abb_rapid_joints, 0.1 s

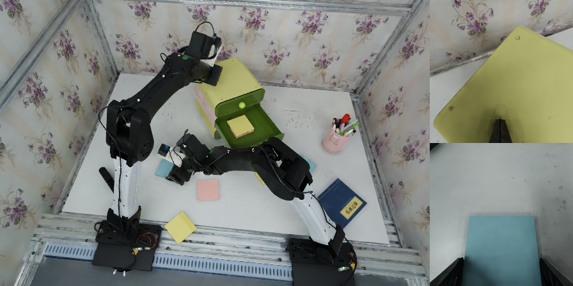R joints 60 133 86 0 -13 -12, 251 210 13, 14 69 -71, 98 -21 0, 75. L joints -22 118 115 -40 -1 0, 526 88 240, 68 -27 -68, -37 -93 -1, 0. Camera -196 28 875, 56 3 -83, 9 -100 2
T_ROB_R: MoveAbsJ [60.2,132.7,85.9,-0.4,-12.8,-12.3], vmax, fine, tool0;
T_ROB_R: g_MoveTo 75.5;
T_ROB_L: MoveAbsJ [-22.3,118.4,114.9,-39.5,-1.2,0.1], vmax, fine, tool0;
T_ROB_L: g_MoveTo 0.0;

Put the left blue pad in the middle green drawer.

T_ROB_R: MoveAbsJ [59.9,129.1,85.3,-4.2,-13.2,-12.5], vmax, fine, tool0;
T_ROB_R: g_MoveTo 34.5;
T_ROB_L: MoveAbsJ [-22.2,118.9,114.4,-41.2,-0.6,0.3], vmax, fine, tool0;
T_ROB_L: g_MoveTo 0.6;
